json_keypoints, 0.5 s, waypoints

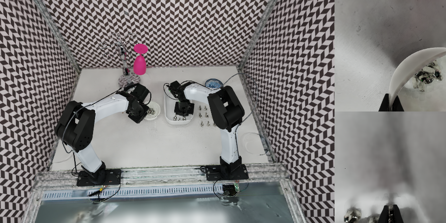R 327 -131 29, 7 -11 -99, -21 -97 9, 8. L 298 102 68, 20 -19 -96, 73 -63 27, 6. Camera -184 -2 891, 53 -3 -85, -4 -100 1
{"right": {"points": [318.2, -118.2, 147.8, 329.7, -118.0, 27.6, 323.9, -144.8, 30.1]}, "left": {"points": [273.6, 124.6, 183.8, 307.2, 94.3, 71.9, 288.5, 110.4, 64.8]}}

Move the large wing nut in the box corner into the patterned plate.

{"right": {"points": [334.7, -125.0, 245.5, 348.5, -126.0, 125.9, 344.8, -145.6, 127.3]}, "left": {"points": [273.4, 124.8, 183.7, 305.0, 96.2, 71.0, 290.4, 108.8, 65.6]}}
